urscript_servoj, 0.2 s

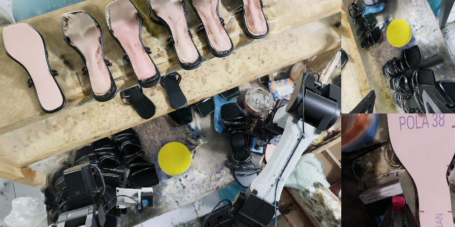R joints -53 148 58 11 1 -1, 206 -464 32, 10 -17 -98, -80 -60 2, 16. L joints -9 66 24 -25 26 106, 208 73 289, 28 -49 -82, -79 37 -49, 68. Camera 60 4 1056, 35 -16 -92, -41 -91 0
servoj([-0.9295, 2.5849, 1.0110, 0.1974, 0.0197, -0.0145]) # right
rq_move(212) # right
servoj([-0.1533, 1.1464, 0.4116, -0.4303, 0.4582, 1.8427]) # left
rq_move(71) # left

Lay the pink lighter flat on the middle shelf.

servoj([-0.9290, 2.6151, 1.0222, 0.2170, -0.0639, -0.2140]) # right
rq_move(221) # right
rq_move(68) # left
